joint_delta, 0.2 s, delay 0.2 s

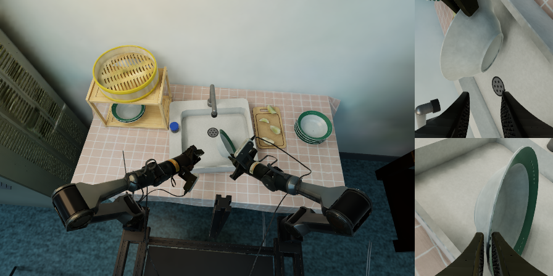R joints 44 77 -23 -1 -13 -15, 235 -61 126, 56 57 -60, 80 -57 19, 7. L joints -46 65 -22 2 -8 86, 221 71 158, 60 -61 -52, -37 37 -85, 26. Camera -150 25 1024, 46 2 -89, 7 -100 1

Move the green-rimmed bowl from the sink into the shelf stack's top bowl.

R507494494548474076493 L500500500501500499501
